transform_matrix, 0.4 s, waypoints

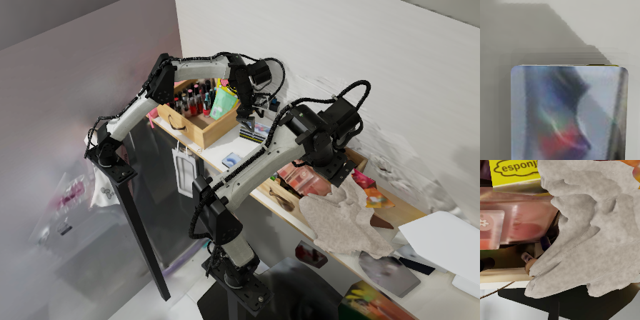R 269 -358 306, 47 -1 -88, -3 -100 0, 94. L 459 25 72, 10 -34 -93, -95 -30 1, 82. Camera -293 -592 1014, 47 44 -77, 68 -73 0
right matrix: 0.884 -0.032 0.466 0.269 -0.029 -0.999 -0.013 -0.358 0.466 -0.002 -0.885 0.306; gripper: 0.094
left matrix: 0.283 -0.954 0.102 0.459 -0.891 -0.300 -0.341 0.025 0.356 0.006 -0.935 0.072; gripper: 0.082

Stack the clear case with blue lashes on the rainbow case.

right matrix: 0.884 -0.031 0.467 0.269 -0.028 -1.000 -0.013 -0.358 0.467 -0.002 -0.884 0.306
left matrix: 0.029 -0.999 -0.013 0.321 -0.937 -0.023 -0.348 0.011 0.348 0.022 -0.937 0.130; gripper: 0.089
